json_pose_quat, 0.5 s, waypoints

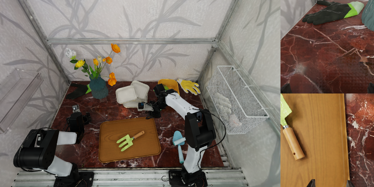R 332 -97 112, -1 54 -84, 100 7 4, 38. L 364 358 67, 83 36 -44, 36 -93 -8, 92. Camera -123 -43 864, 65 -1 -76, -1 -100 0
{"right": {"position": [0.332, -0.097, 0.112], "rotation": [0.192, -0.649, -0.707, -0.204], "gripper": 0.038}, "left": {"position": [0.364, 0.358, 0.067], "rotation": [0.131, -0.837, -0.132, -0.515], "gripper": 0.092}}

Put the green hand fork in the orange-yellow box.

{"right": {"position": [0.258, -0.053, 0.095], "rotation": [0.250, -0.491, -0.820, -0.155]}}
